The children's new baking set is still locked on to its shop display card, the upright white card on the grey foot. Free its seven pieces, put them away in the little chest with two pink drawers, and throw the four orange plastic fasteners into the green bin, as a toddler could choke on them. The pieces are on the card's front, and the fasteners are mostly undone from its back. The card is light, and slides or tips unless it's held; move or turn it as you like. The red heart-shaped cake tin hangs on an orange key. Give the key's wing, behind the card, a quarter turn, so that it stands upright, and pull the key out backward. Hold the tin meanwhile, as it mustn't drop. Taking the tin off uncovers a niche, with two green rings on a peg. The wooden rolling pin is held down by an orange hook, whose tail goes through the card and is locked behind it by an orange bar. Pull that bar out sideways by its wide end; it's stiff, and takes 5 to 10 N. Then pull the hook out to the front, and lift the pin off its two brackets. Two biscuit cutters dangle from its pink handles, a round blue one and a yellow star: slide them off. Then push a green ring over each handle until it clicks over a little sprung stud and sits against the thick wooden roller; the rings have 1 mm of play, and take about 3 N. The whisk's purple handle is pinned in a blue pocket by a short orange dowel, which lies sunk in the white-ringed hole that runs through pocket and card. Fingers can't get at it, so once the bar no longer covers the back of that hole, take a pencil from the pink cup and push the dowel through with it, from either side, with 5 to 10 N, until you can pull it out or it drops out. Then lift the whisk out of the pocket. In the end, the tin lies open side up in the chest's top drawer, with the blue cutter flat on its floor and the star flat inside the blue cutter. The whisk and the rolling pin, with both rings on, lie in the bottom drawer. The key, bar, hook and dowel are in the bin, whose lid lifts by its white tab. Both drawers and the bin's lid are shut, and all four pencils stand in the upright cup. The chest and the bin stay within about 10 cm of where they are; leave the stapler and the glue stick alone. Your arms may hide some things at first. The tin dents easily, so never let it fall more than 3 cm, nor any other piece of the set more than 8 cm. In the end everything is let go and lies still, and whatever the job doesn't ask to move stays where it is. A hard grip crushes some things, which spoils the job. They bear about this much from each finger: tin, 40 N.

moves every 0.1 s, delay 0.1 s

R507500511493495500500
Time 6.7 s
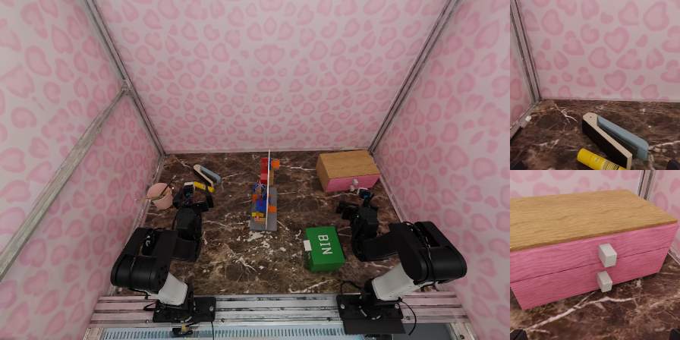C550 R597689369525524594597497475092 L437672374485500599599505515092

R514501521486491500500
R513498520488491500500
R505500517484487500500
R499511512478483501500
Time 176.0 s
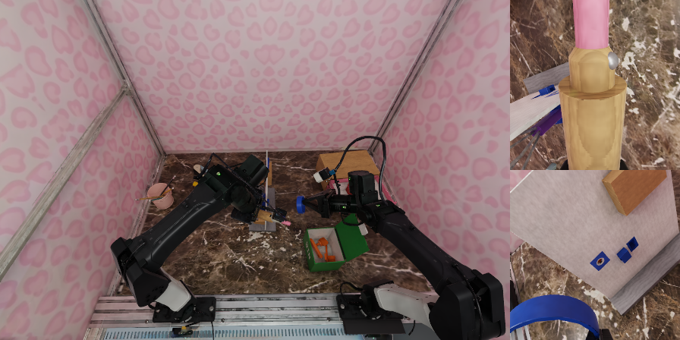C550 R538659349417545533554548569003 L496654335527594520463530412027

R532515512495497481498
R532513512495498482498
R535513511495497481498
R537513509494496481498
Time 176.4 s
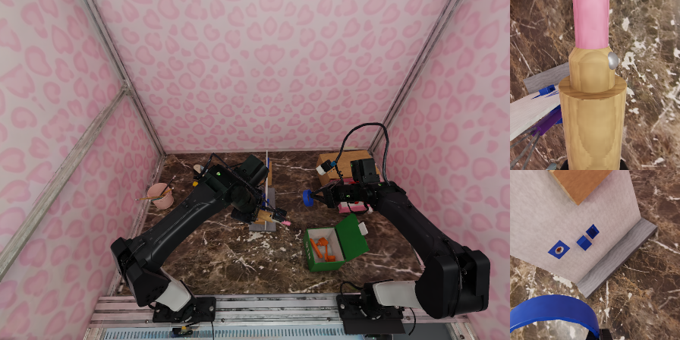C550 R547662356426559532562540568003 L496654335527594520463530412027

R536510508494496482498
R537510508494496482498
R538511506493495481498
R537509505494495482498
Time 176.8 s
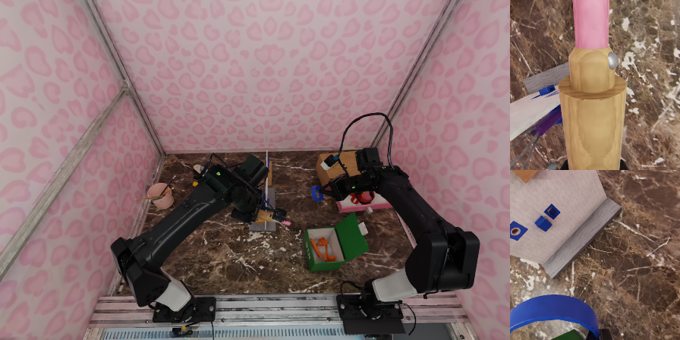C550 R557665363438572530567531567003 L496654335527594520463530412027

R540510506493495482498
R541510505493495481498
R540508505493495482498
R541508505493494482498
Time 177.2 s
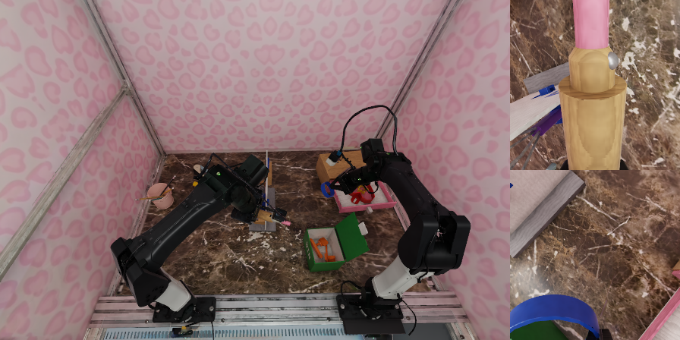C550 R569668370451583527571520568003 L496654335527594520463530412027

R542509504493494482498
R540508504492494483498
R541509504492494482498
R542509505492494482498
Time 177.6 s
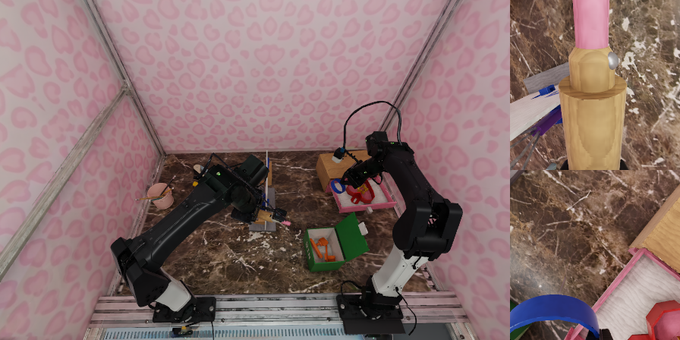C550 R581671376466591524571508570003 L496654335527594520463530412027

R541509504492494483498
R543509504492495483498
R543509505491495482498
R541509504491495483498
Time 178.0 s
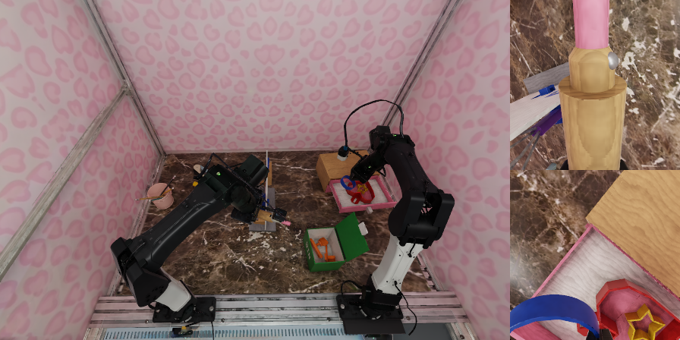C550 R594673383482596521570497572003 L496654335527594520463530412027

R542509505491495483498
R541509502491496483498
R538508501491496485498
R530507497491496488498
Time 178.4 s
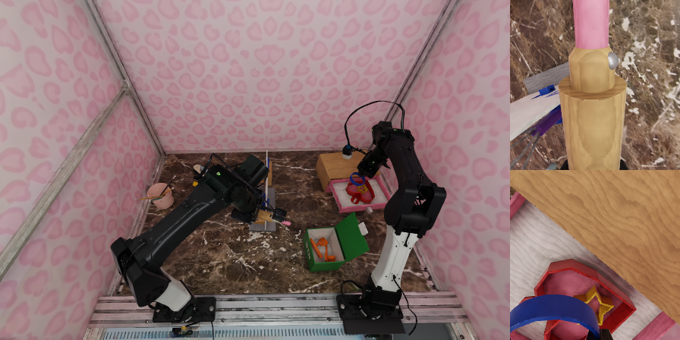C550 R606676389499598519566486574003 L496654335527594520463530412027

R522510494492497491498
R516513491492497494498
R512514491493498496498
R510516491493498497498
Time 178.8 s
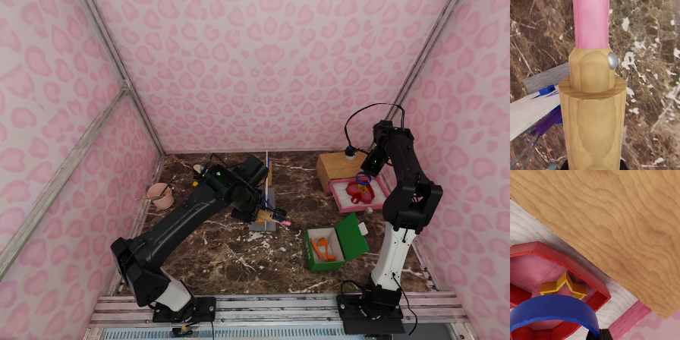C550 R612677391509598517563481575003 L496654335527594520463530412027

R509518492493499498498
R509517493493499498498
R509516494494499498498
R509515493494499498498
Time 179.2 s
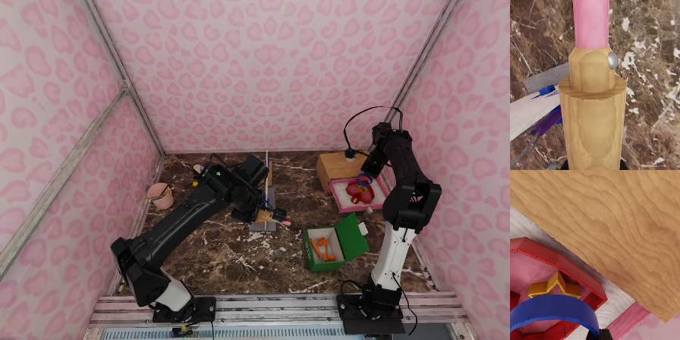C550 R614680391512598516562480576003 L496654335527594520463530412027

R507514492494499499498
R506512492494499500498
R504510491494499500498
R504509490494499501498
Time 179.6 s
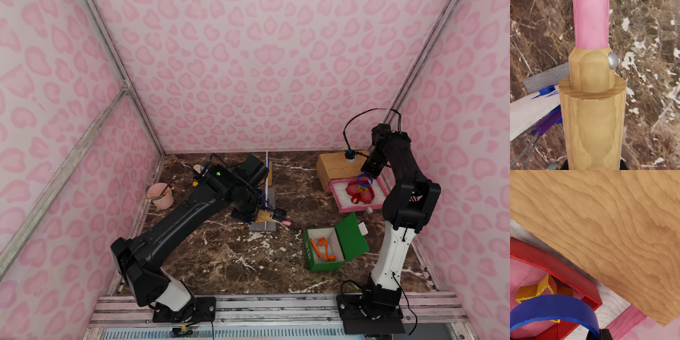C550 R615682392514598516562479576003 L496654335527594520463530412027

R503508489494499501498
R502508489494499501498
R502508489494499501498
R501507490494499501498
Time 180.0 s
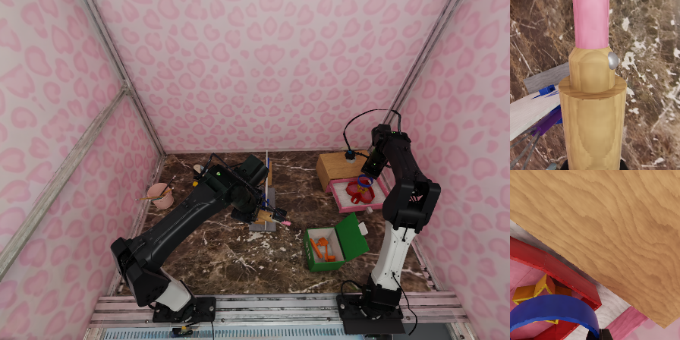C550 R616683392514598516562479576003 L496654335527594520463530412027

R500505492495499501498
R500504494496500501498
R499500496
R500498499
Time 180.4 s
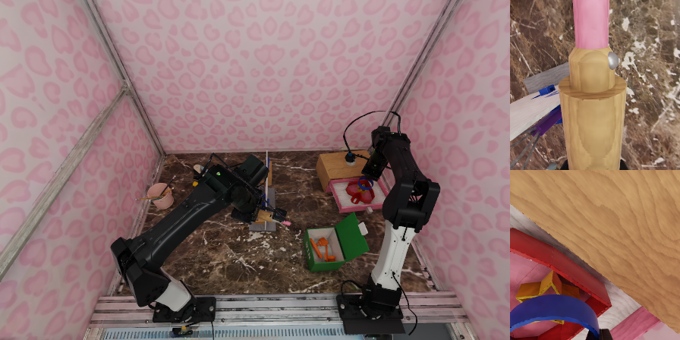C550 R616685390513598511561483577003 L496654335527594520463530412027

R500496501
R500496502
R500496503
R500497503
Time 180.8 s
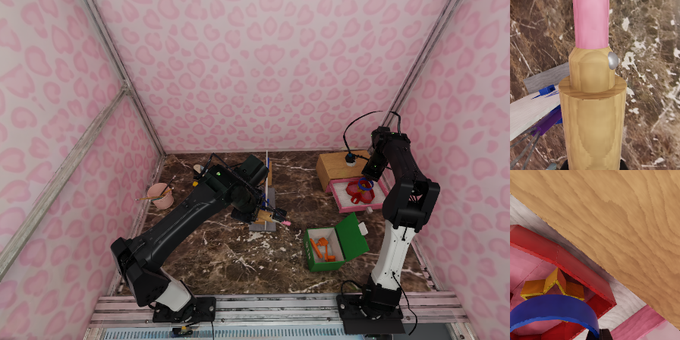C550 R616685389513599510561484577003 L496654335527594520463530412027

R500498502
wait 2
R499503500500500501498
R498505500500500502498
R497508500
R496511499500500504498
R497510498499500503498
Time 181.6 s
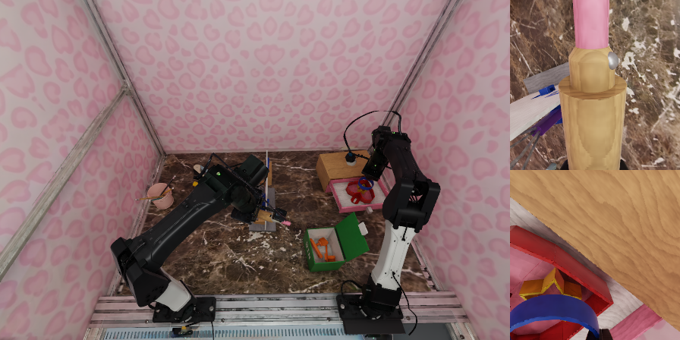C550 R616685390513599511561484577003 L496654335527594520463530412027

R497507499
R498504500
R498504501
R498504501
R498504500
R498504500
